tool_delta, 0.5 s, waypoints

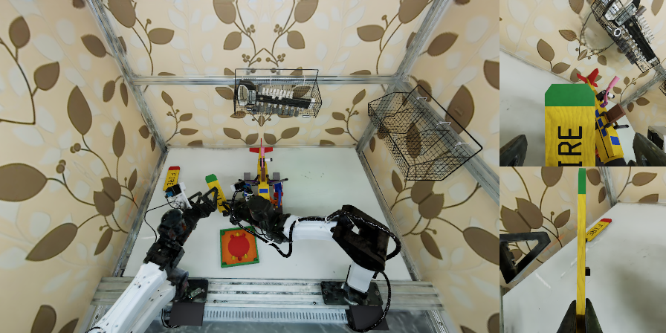R -108 687 392, -81 24 54, 59 40 71, 6. L -171 626 401, 35 9 93, 74 -64 -22, 92. Camera 871, -2 77 64, 100 2 0

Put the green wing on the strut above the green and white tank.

R500495490517495483494 L499506457500482498501
